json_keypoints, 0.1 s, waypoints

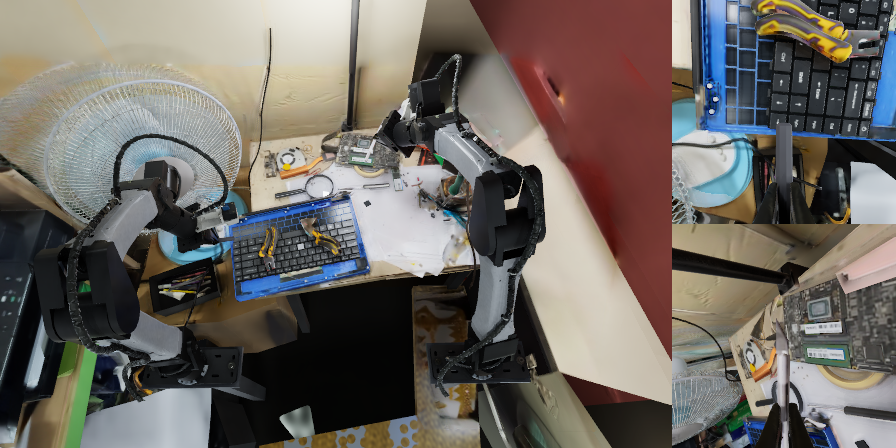R 517 -120 134, 48 54 -69, -24 -67 -70, 7. L 277 282 70, 10 -33 -94, -97 -26 -1, 10. Camera -122 -22 888, 47 1 -88, -1 -100 -2
{"right": {"points": [459.2, -184.7, 216.5, 520.4, -110.6, 143.4, 513.8, -128.8, 124.4]}, "left": {"points": [265.7, 321.3, 183.0, 262.5, 278.1, 70.0, 291.7, 285.9, 70.3]}}

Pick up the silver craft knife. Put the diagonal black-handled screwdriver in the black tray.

{"right": {"points": [448.7, -156.8, 247.1, 513.2, -73.7, 188.5, 509.8, -84.9, 172.3]}, "left": {"points": [253.2, 348.1, 176.2, 252.9, 303.4, 64.3, 276.0, 307.8, 64.9]}}
